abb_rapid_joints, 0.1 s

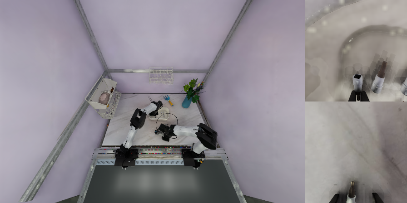R joints 61 92 47 -34 -1 -15, 141 -51 14, 6 16 -98, 97 -25 2, 37. L joints -35 135 110 -64 -16 -42, 395 72 21, 16 21 -97, 13 -97 -19, 6. Camera -127 70 919, 63 0 -77, 0 -100 0
T_ROB_R: MoveAbsJ [60.5,92.2,46.7,-33.9,-1.3,-15.3], vmax, fine, tool0;
T_ROB_R: g_MoveTo 37.1;
T_ROB_L: MoveAbsJ [-35.2,134.8,109.7,-64.3,-15.8,-42.4], vmax, fine, tool0;
T_ROB_L: g_MoveTo 5.6;

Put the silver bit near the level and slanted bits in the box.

T_ROB_R: MoveAbsJ [60.6,91.7,45.2,-32.8,-2.5,-15.3], vmax, fine, tool0;
T_ROB_R: g_MoveTo 38.2;
T_ROB_L: MoveAbsJ [-34.7,135.0,110.4,-64.1,-16.5,-41.6], vmax, fine, tool0;
T_ROB_L: g_MoveTo 0.0;
